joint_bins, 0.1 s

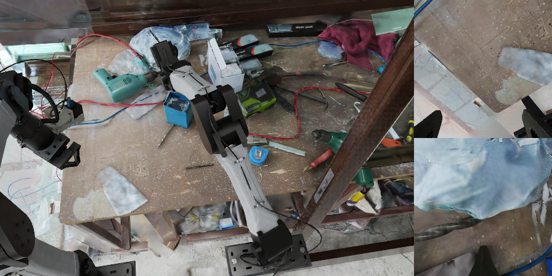R joints 20 150 125 -26 22 -1, 624 -63 14, 67 -16 -72, 11 -95 31, 0. L joints 10 93 80 -74 5 49, 297 260 137, 7 -7 -100, -62 -78 1, 92. Camera -72 -53 774, 49 -7 -87, -15 -99 0

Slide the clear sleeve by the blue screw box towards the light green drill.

132 130 131 123 133 132 0 128 128 128 128 128 128 255
